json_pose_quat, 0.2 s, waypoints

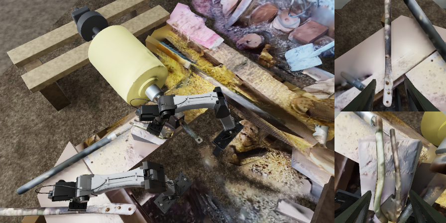R 274 91 187, 24 9 -97, 40 -91 2, 79. L 253 569 193, 24 34 -91, 73 -68 -7, 59. Camera -100 377 1208, 34 -34 -88, -71 -71 0
{"right": {"position": [0.274, 0.091, 0.187], "rotation": [0.017, -0.970, -0.205, -0.126], "gripper": 0.079}, "left": {"position": [0.253, 0.569, 0.193], "rotation": [0.114, -0.899, -0.383, -0.180], "gripper": 0.059}}

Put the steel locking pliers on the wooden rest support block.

{"right": {"position": [0.273, 0.081, 0.257], "rotation": [0.032, -0.965, -0.196, -0.169], "gripper": 0.080}, "left": {"rotation": [0.115, -0.899, -0.384, -0.180], "gripper": 0.060}}
